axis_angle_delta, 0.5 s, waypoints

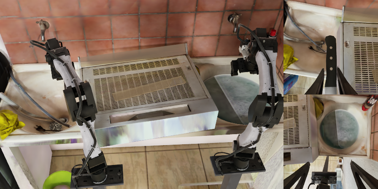R 270 -353 305, 46 -1 -89, 1 -100 1, 92. L 393 436 251, 53 4 -85, 13 -99 3, 27. Camera -694 178 1149, 72 -6 -69, -10 -100 -1

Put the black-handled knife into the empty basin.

right position: 0.0 0.0 0.0; rotation: 0.19 -0.98 -0.10 0.1
left position: 1.8 14.0 -6.0; rotation: -0.02 0.09 1.00 39.9; gripper: 1.5
